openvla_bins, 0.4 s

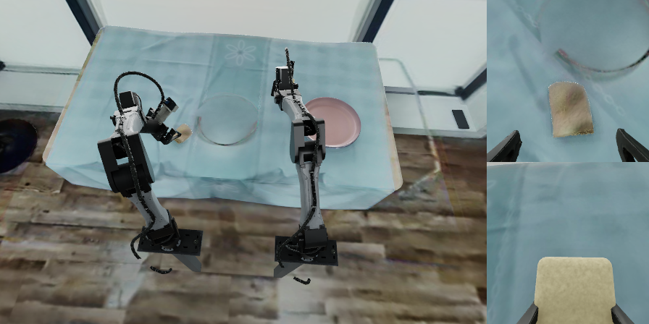R 180 -323 1219, 18 -41 90, 97 22 -9, 54. L -274 -132 1069, 44 -5 89, 69 66 -30, 92. Camera 986, 2 -46 -89

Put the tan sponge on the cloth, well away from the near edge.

128 128 127 128 129 128 136 128 130 128 127 128 128 255
